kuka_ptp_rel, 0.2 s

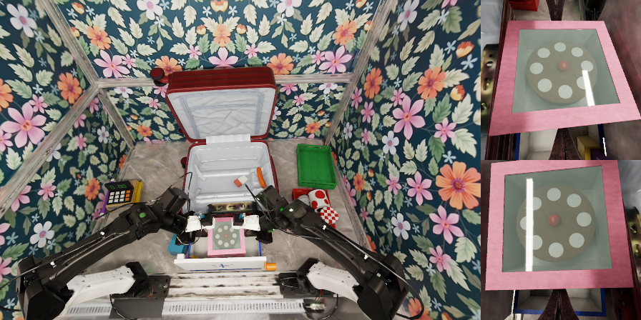R joints 39 61 48 -51 -31 -44, 134 -89 155, -3 63 -78, 100 2 -3, 0. L joints -45 62 50 -47 30 37, 129 63 170, -4 -65 -76, -100 2 3, 0. Camera -135 -72 897, 64 0 -77, -2 -100 -2

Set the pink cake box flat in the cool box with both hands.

R: PTP_REL {A1 0.55, A2 -0.58, A3 -0.86, A4 0.65, A5 1.13, A6 1.24}
L: PTP_REL {A1 0.49, A2 0.36, A3 -0.57, A4 0.98, A5 0.39, A6 0.67}
